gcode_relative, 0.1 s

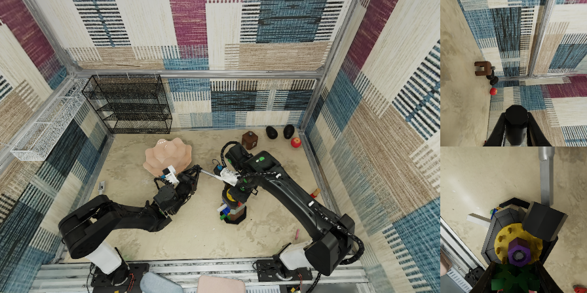R 218 -140 200, 15 18 -97, 82 -57 2, 42. L 337 18 191, 87 -48 4, -6 -4 100, 20. Camera -132 -73 893, 64 -1 -77, -3 -100 -1

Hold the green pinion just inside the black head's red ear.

T1 G91 G1 X0.0 Y0.0 Z0.0 A0.0 B0.0 C0.0 S31.5
T2 G91 G1 X0.3 Y-1.8 Z0.1 A-0.1 B0.0 C-0.9 S7.0
